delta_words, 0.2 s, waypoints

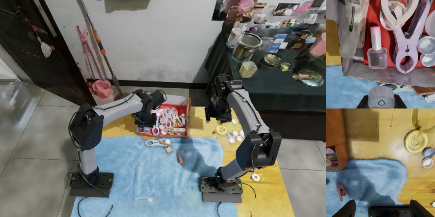R 269 743 426, 0 100 -1, 100 0 -4, 69. L -63 823 431, 1 100 0, 100 -1 -3, 30. Camera 923, 2 83 55, 100 -3 0

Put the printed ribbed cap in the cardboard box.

R right 0 tipaway 0 open 1 L left 4 down 24 away 21 tipnear 1 cw 1 tipleft 1 close 5
